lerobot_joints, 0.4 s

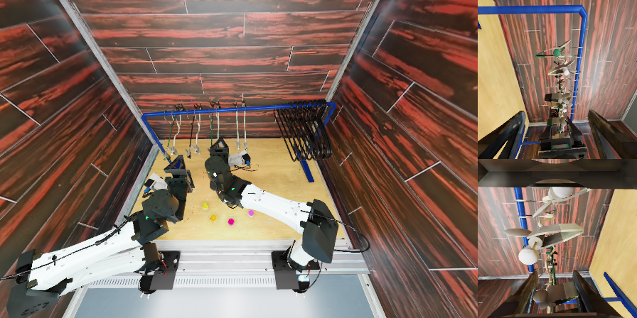R joints 57 95 77 17 56 90, 370 8 357, 100 1 -2, -2 -1 -100, 53. L joints -58 56 43 17 -61 -86, 275 145 348, 100 5 3, -3 -2 100, 90. Camera -47 -63 796, 62 0 -79, -1 -100 0
{"right_j1.pos": 56.8, "right_j2.pos": 95.0, "right_j3.pos": 76.9, "right_j4.pos": 16.9, "right_j5.pos": 56.5, "right_j6.pos": 90.4, "right_grip.pos": 58, "left_j1.pos": -57.9, "left_j2.pos": 56.0, "left_j3.pos": 42.7, "left_j4.pos": 17.2, "left_j5.pos": -60.9, "left_j6.pos": -85.7, "left_grip.pos": 99}

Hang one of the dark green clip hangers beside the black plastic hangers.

{"right_j1.pos": 54.1, "right_j2.pos": 88.9, "right_j3.pos": 70.3, "right_j4.pos": 18.5, "right_j5.pos": 51.9, "right_j6.pos": 90.5, "right_grip.pos": 47, "left_j1.pos": -62.6, "left_j2.pos": 64.7, "left_j3.pos": 47.5, "left_j4.pos": 23.1, "left_j5.pos": -67.1, "left_j6.pos": -85.4, "left_grip.pos": 99}
